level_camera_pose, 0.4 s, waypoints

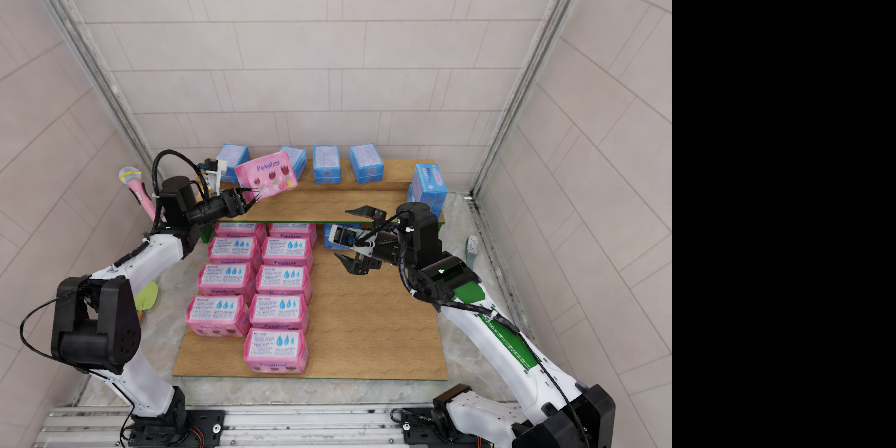R 17 545 421, -75 33 57, -28 63 -72, 93. L -219 585 590, 78 12 62, -55 60 58, 67. Camera 860, -1 77 64, 100 1 0
R504636355425533557472563428093 L445646398578512562445560558067

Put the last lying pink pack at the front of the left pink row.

R504638358422546542483549415093 L454649386590517541456528585026
